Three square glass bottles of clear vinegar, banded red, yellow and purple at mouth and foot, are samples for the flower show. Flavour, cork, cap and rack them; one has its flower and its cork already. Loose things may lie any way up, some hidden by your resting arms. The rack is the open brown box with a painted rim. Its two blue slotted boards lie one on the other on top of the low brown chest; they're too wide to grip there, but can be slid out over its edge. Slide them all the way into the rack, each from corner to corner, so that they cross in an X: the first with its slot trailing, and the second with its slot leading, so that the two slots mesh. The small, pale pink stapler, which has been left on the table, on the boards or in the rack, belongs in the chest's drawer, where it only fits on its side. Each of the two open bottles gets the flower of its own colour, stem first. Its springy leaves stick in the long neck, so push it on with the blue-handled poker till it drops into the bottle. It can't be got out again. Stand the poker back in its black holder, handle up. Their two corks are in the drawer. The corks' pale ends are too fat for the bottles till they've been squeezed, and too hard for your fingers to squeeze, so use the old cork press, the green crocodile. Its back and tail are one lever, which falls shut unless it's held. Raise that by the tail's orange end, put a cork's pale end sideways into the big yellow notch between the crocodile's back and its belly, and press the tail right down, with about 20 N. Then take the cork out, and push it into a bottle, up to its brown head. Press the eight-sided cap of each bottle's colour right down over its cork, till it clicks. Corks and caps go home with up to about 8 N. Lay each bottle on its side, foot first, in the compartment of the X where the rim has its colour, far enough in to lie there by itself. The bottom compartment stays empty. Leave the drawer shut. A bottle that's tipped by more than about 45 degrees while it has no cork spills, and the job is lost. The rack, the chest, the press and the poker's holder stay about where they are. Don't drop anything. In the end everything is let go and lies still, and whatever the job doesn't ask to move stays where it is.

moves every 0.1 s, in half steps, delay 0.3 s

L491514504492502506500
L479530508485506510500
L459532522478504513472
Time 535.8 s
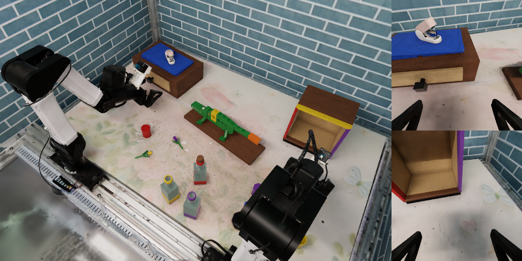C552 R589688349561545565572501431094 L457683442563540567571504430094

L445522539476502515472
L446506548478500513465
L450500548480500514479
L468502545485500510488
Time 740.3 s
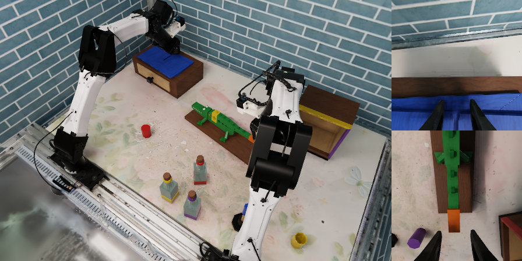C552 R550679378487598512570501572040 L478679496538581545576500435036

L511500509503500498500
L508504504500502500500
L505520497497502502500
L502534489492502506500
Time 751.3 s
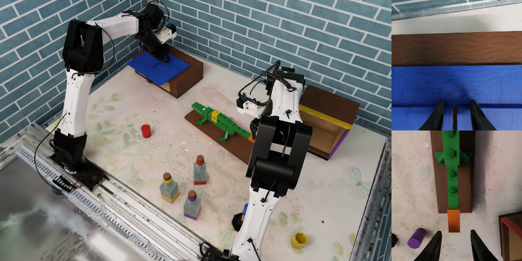C552 R550679378487598512570501572040 L466680482530589534575500434036

L495366503538442436500
L482364488540432422500
L474362487543426413500
L467374482545426404500
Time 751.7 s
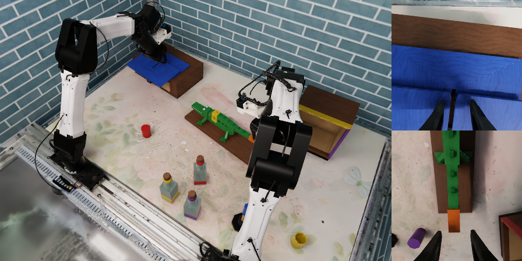C552 R550679378487598512570501572040 L460678475529588538586493450036

L466382483543428398500
L469392490543432395500
L469394498544436393500
L477398509545446394500
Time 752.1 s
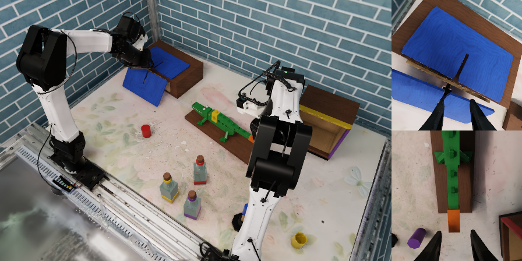C552 R550679378487598512570501572040 L450675462534578553594472481036

L480400517546452399500
L490398527546462403500
L498398531548468409500
L504396537549474414500
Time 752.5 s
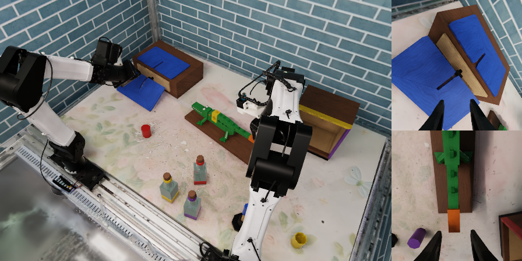C552 R550679378487598512570501572040 L438679452537562569579439512036

L509396540550480418500
L511406546547484425500
L512412548545486429500
L519414550544488434500
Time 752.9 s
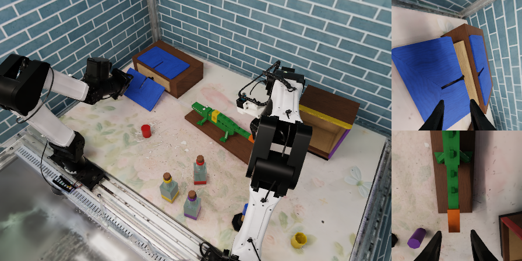C552 R550679378487598512570501572040 L433682450537546580550417524036

L520414552543490440500
L525422553539492448500
L530430552535494456500
L533430557534498468500
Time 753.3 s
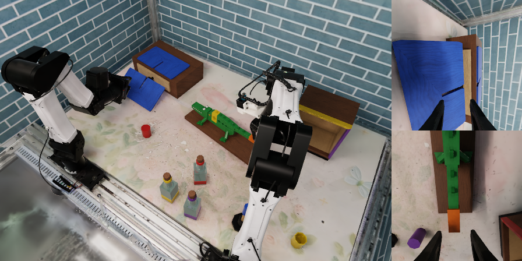C552 R550679378487598512570501572040 L431688453537535586523407529036

L538426564535502480500
L536412558538504485500
L532412546537506486500
L529416531535506487500
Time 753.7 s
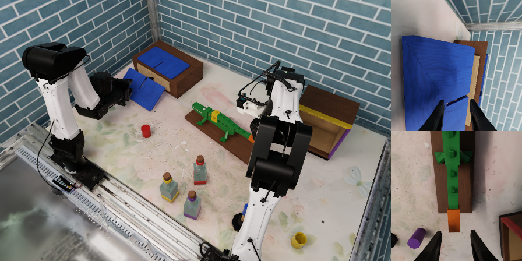C552 R550679378487598512570501572040 L432693456535534587512406532036

L528418529533506488500
L528420529533506488500
L528420529533506488500
L526426526531506488500
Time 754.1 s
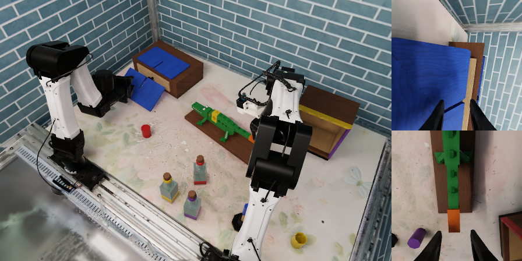C552 R550679378487598512570501572040 L432692459535532588511405530036

L517438517525504490500
L511454509520504493500
L508466504514502495500
L507476503509502496500
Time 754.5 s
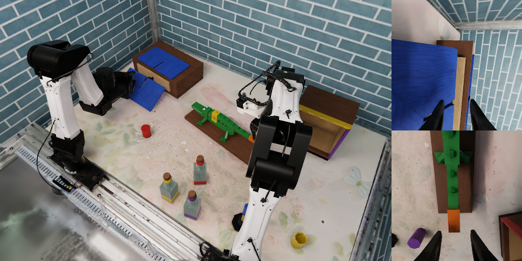C552 R550679378487598512570501572040 L435686462537523590508403522036

L504486502506502498500
L501492502
L498496501
hold
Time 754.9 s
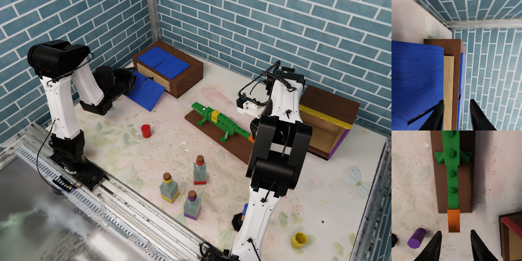C552 R550679378487598512570501572040 L436682463538518591506402517036

hold
hold
L486500480496504505500
L477498460494508512500
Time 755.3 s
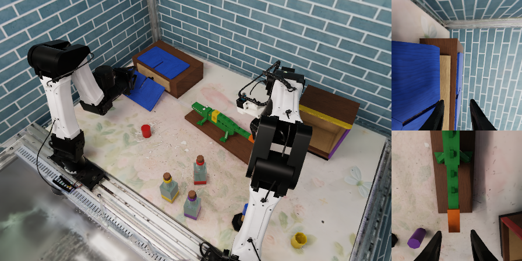C552 R550679378487598512570501572040 L436682463539517591506401516036

L475498444500522534500
L480502438507534554500
L486520432516550577508
L486536422521562595508
L484554418525566607516
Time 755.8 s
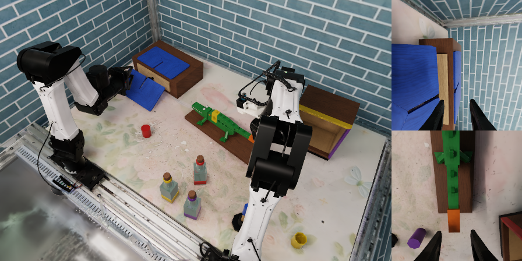C552 R550679378487598512570501572040 L433677458543517589516402511036

L485564417530568611512
L487580423530568614516
L486594429530564614510
L489600439529560610511
